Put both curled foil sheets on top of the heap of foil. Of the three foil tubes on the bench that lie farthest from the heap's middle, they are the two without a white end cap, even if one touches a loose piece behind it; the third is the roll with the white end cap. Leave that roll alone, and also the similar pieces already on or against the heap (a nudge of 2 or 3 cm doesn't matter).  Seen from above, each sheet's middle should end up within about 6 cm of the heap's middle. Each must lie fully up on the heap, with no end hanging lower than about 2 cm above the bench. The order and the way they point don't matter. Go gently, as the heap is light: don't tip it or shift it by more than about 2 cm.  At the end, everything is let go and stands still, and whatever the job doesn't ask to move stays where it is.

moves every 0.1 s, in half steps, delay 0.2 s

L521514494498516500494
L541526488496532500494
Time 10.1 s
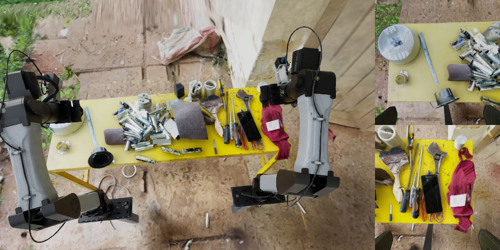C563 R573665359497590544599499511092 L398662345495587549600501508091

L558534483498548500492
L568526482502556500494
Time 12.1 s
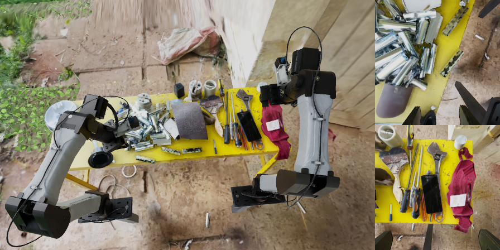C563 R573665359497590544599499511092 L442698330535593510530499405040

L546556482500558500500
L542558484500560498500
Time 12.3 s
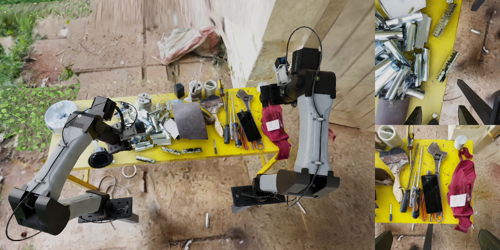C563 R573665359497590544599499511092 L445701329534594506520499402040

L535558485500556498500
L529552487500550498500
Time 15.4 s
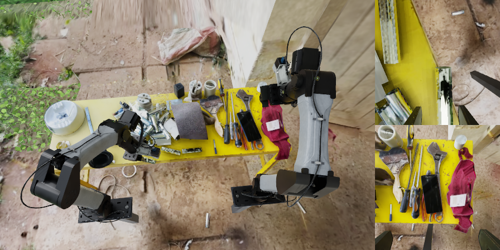C563 R573665359497590544599499511092 L452732327533594491472500404040

L494530495496496502500
L494518495
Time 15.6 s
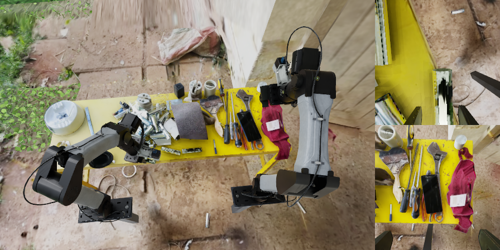C563 R573665359497590544599499511092 L452734327533594490472500404040

L496512498
L496506498498494502495
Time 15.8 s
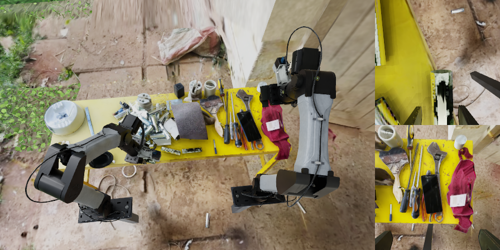C563 R573665359497590544599499511092 L452736327533594490472500404040

L496504498498494502495
L496504498498496502493
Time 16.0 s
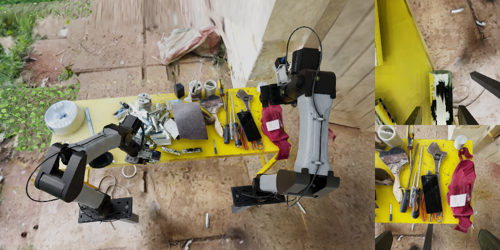C563 R573665359497590544599499511092 L452736327533594490472500404037

L496504498498496502493
L496504500498496502493
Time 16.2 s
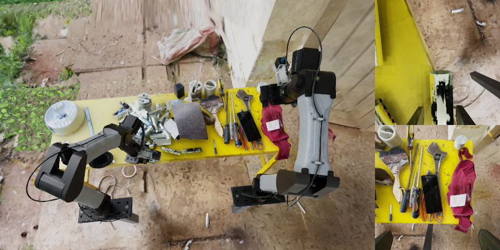C563 R573665359497590544599499511092 L452736326533594490472499404033

L496504500500496502493
L496502500500498502493
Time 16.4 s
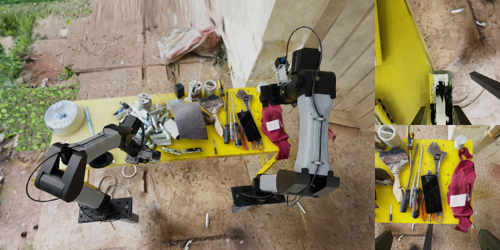C563 R573665359497590544599499511092 L452736326533594490473499404027

L496500500500498502493
L498500502500500500493
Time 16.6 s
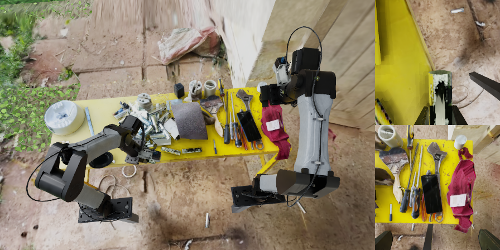C563 R573665359497590544599499511092 L452737326533594489473498404022

L498500502500500500493
L498500502500500500493
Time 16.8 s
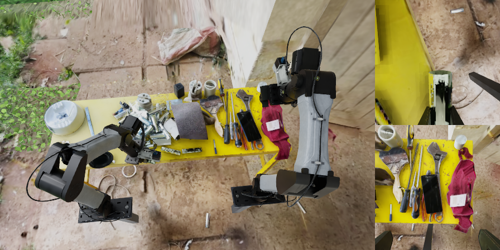C563 R573665359497590544599499511092 L452737326533594489474498404018

L500500500500500500495
L500500500500500500495
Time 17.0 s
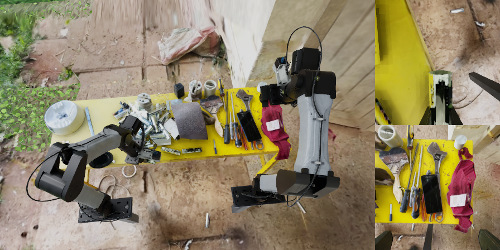C563 R573665359497590544599499511092 L452737326533594489474498404017

L500486500500500500506
L500470500
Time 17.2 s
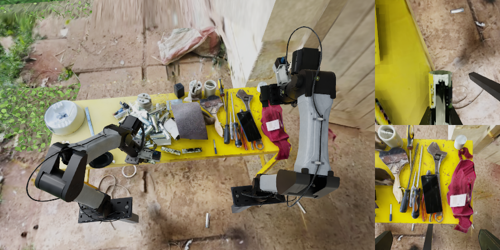C563 R573665359497590544599499511092 L452737326533594489474498404017

L502442504
L506412521510502497500
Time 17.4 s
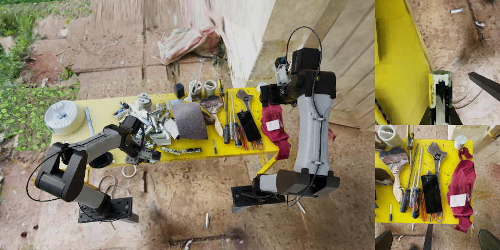C563 R573665359497590544599499511092 L451737324531594486474495404017

L506386549516508495500
L500378564515514493500
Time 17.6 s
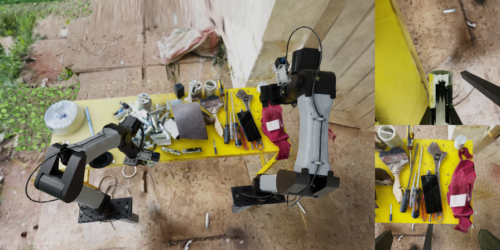C563 R573665359497590544599499511092 L451730323530594484473492404017

L493406584515518493500
L486440595514520495500
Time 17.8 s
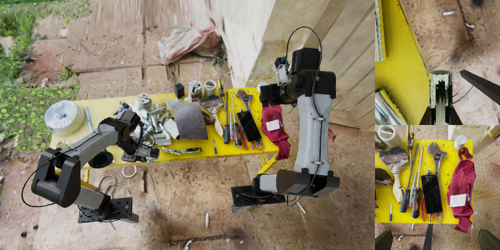C563 R573665359497590544599499511092 L451720328531594485472494404017

L484468585510522497500
L480478585508522497500
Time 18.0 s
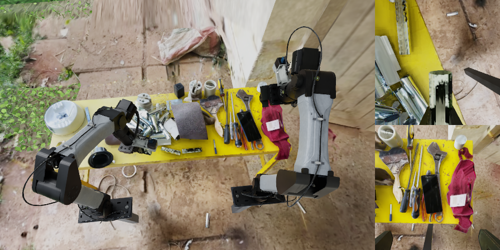C563 R573665359497590544599499511092 L450716333531594485469495405017

L480480591508522497500
L478484590510522497500
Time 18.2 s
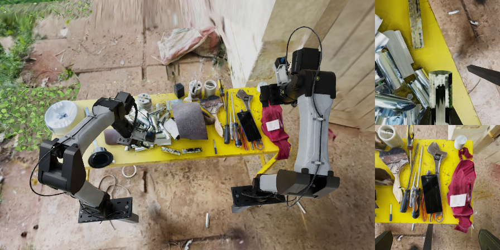C563 R573665359497590544599499511092 L448715339531594484466495406017

L478486590510522499500
L476486590508522499500
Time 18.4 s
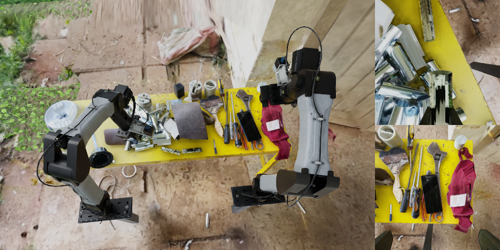C563 R573665359497590544599499511092 L447714347531594483462495408017

L476488590508522499500
L477502580508520499500
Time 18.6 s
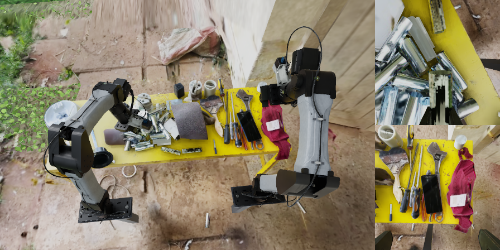C563 R573665359497590544599499511092 L445713355530593481458495410017

L480510566508518499500
L483514553508516499500
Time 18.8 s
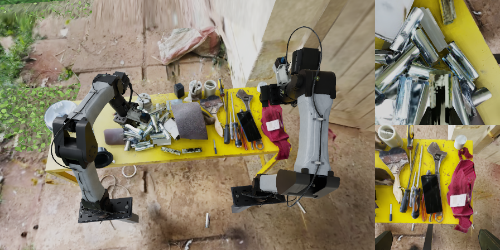C563 R573665359497590544599499511092 L443714361530593480454496411017

L486512543506514501500
L487506533506510501500
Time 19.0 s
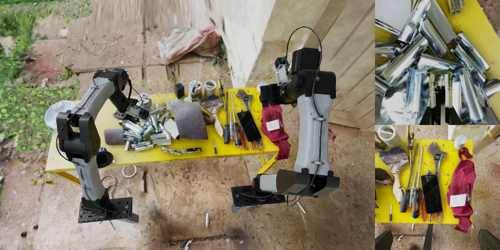C563 R573665359497590544599499511092 L442716365530593480451497413017

L492508525506508501500
L492508519504506500500
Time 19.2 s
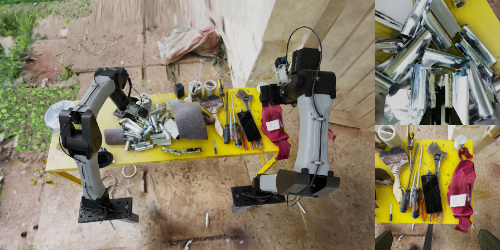C563 R573665359497590544599499511092 L441717366529593480450497414017

L492512517504504500500
L494514518506504501500
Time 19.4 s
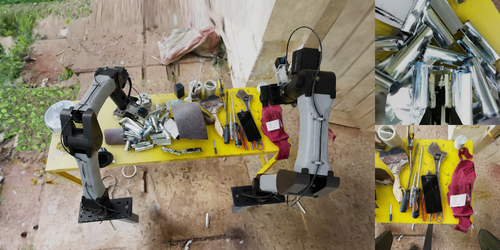C563 R573665359497590544599499511092 L441718367529593479449497414017

L493514515506502501500
L493516511
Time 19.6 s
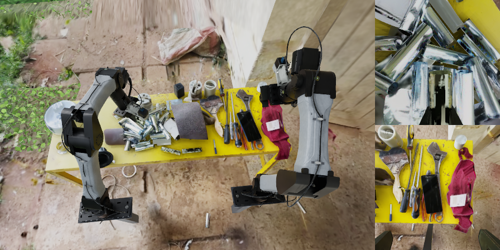C563 R573665359497590544599499511092 L441719368529594480449498414017

L492516505
L492516501
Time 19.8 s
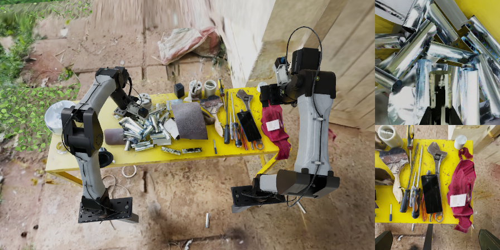C563 R573665359497590544599499511092 L441719369529594481449499414017

L494514501
L494510501
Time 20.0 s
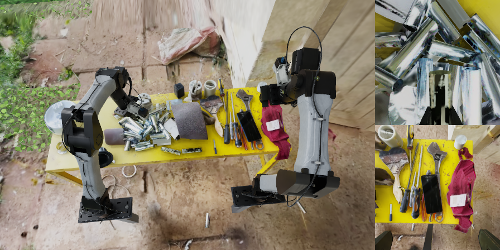C563 R573665359497590544599499511092 L441720369529594481449499414017

L494510501
L494508501
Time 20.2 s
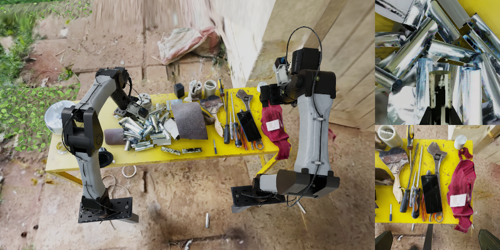C563 R573665359497590544599499511092 L441720369529594481449499414017

L494508501
L496506500
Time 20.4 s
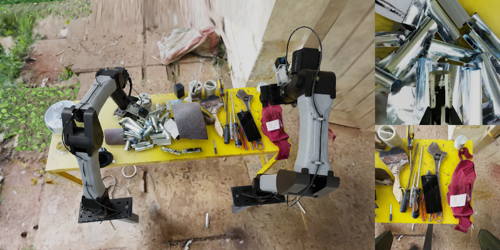C563 R573665359497590544599499511092 L441721369529594481448499414017

hold
hold
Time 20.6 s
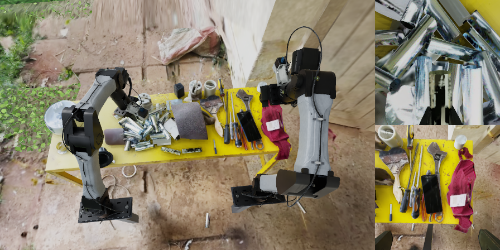C563 R573665359497590544599499511092 L440721369529594481448498415017

hold
hold
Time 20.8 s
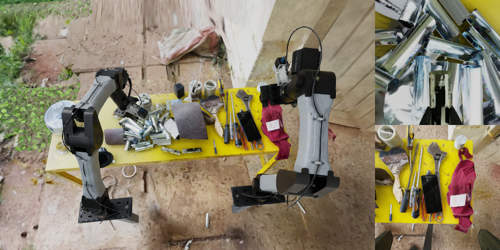C563 R573665359497590544599499511092 L440721369528594481448498415017

L500508500
L500516500
L500516498
L500514498
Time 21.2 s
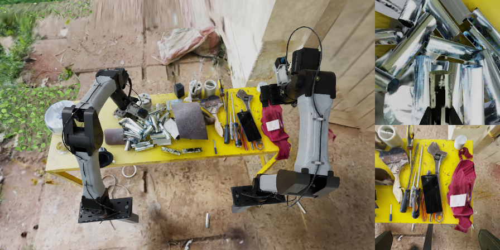C563 R573665359497590544599499511092 L440723369529594481448499415017

L500506500500500500514
L500502500500500500512
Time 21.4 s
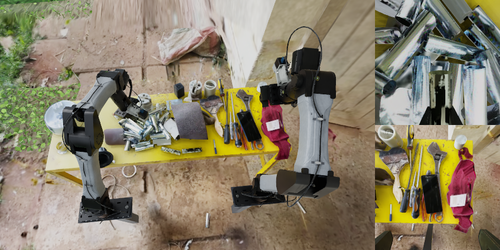C563 R573665359497590544599499511092 L440724369528594481448498415020

L500500500500500500506
hold
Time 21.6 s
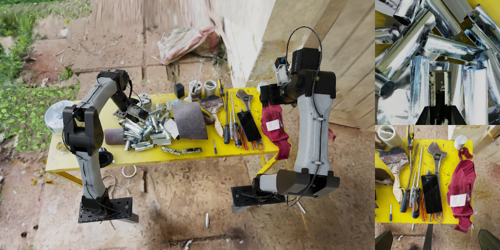C563 R573665359497590544599499511092 L440724369528594481448498415029

hold
hold
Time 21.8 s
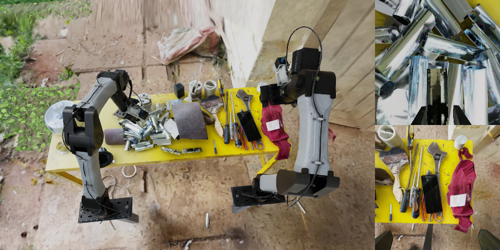C563 R573665359497590544599499511092 L440724369528594481448498415029

L502476500
L502454500
L523426490502496498500
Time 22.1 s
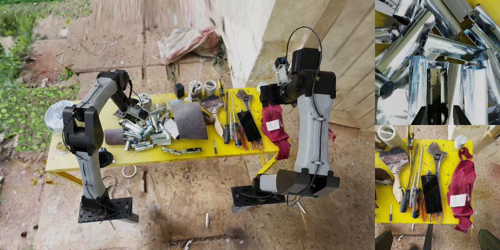C563 R573665359497590544599499511092 L440723368528594479448497415029

L544408482506490499500
L561422465508486499500
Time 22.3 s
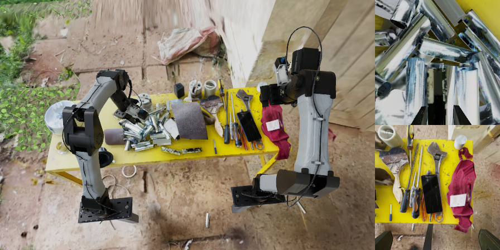C563 R573665359497590544599499511092 L440720367528593477448494415029

L580430459512484497500
L583448447510484495500
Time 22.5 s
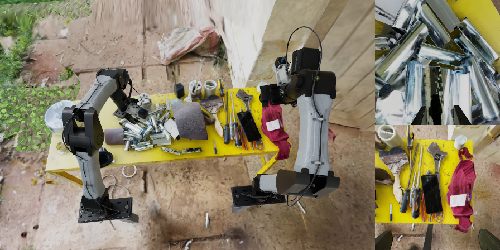C563 R573665359497590544599499511092 L443718365527594478450494414029

L560466459502484496500
L558472457500484496500
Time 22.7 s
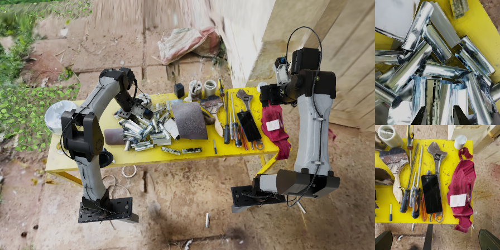C563 R573665359497590544599499511092 L449714361528594482451497413029

L562472453502482496500
L575468442503482494500
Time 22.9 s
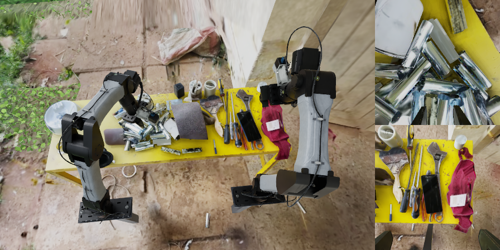C563 R573665359497590544599499511092 L453715358527594481454496412029

L560462455505484494500
L558466457503484494506
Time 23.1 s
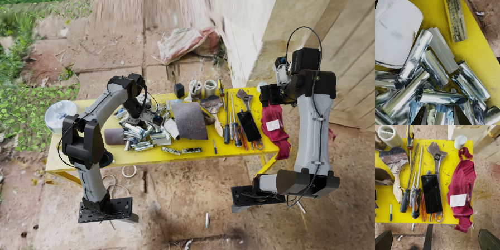C563 R573665359497590544599499511092 L460715353527595482456496410029

L562470453503482494506
L576472440503482494500
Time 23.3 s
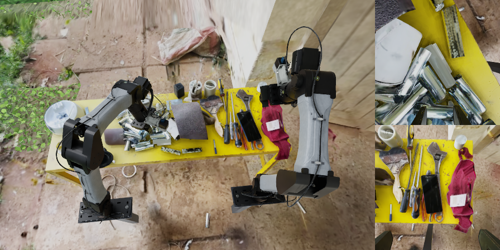C563 R573665359497590544599499511092 L462714351528595483458497409032

L556470453503484494500
L552478456500482496500
